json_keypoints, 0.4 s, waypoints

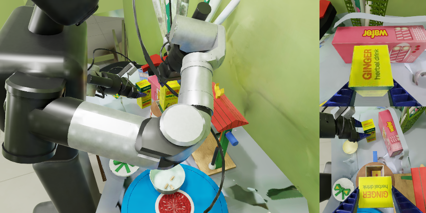R 333 63 336, -12 56 -82, 99 13 -6, 54. L 263 307 121, 78 33 -53, 38 -92 0, 47. Camera 169 -611 851, 14 73 -67, 98 -19 0
{"right": {"points": [347.7, -4.4, 433.8, 296.9, 58.2, 337.6, 370.0, 67.8, 333.5]}, "left": {"points": [169.1, 268.1, 184.7, 276.0, 276.3, 121.2, 250.2, 338.1, 121.1]}}

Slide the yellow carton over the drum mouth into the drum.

{"right": {"points": [335.5, -6.1, 429.8, 310.2, 59.8, 331.4, 342.6, 63.8, 331.1]}, "left": {"points": [168.9, 268.0, 184.6, 267.0, 297.3, 121.0, 258.7, 317.0, 121.0]}}
